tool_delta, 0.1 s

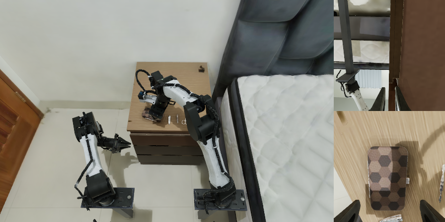R -53 846 561, -24 97 7, 35 2 94, 84. L -230 1089 486, 97 25 -2, 2 3 100, 14. Camera 1374, 0 83 56, 100 0 0

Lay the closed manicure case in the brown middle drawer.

R497497516500500500501 L501502506499500501499
